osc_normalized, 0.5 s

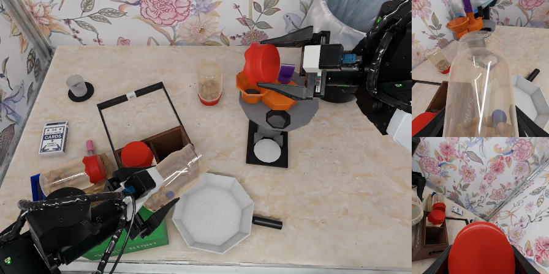R 355 -86 353, 8 100 -3, 79 -5 61, 65. L 195 98 201, 65 -68 -35, -76 -61 -23, 71. Camera 3 -1 710, 51 3 -86, 3 -100 -2

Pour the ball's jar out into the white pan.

[0.254, -0.248, 0.053, -0.019, 0.024, -0.253, -0.14, -0.163, -0.148, -0.148, -0.060, 0.194, 0.179, 0.38]
